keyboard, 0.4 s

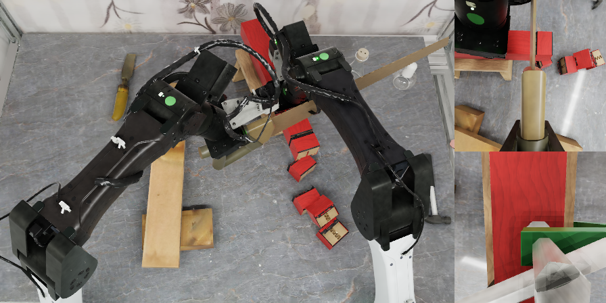R 121 834 488, -11 94 32, 95 0 32, 50. L 22 740 354, 51 84 18, 34 -1 -94, 24. Camera 958, -1 92 40, 100 1 0

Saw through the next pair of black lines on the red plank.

R> x41 L> d4 f25 w2 k3 j9 x5
